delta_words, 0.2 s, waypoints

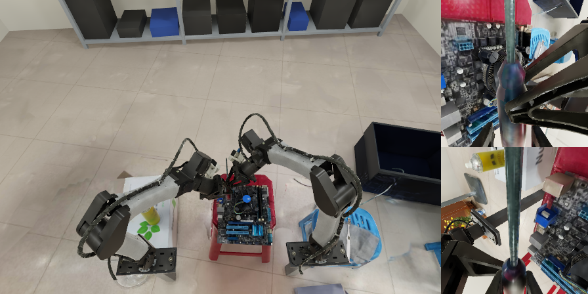R 17 841 401, -68 67 -30, 70 72 2, 23. L 5 842 364, 73 69 2, 69 -73 2, 36. Camera 1423, -2 83 56, 100 2 0

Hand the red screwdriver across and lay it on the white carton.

R left 1 away 1 tipaway 0 close 7 L right 1 away 1 tipaway 0 close 22
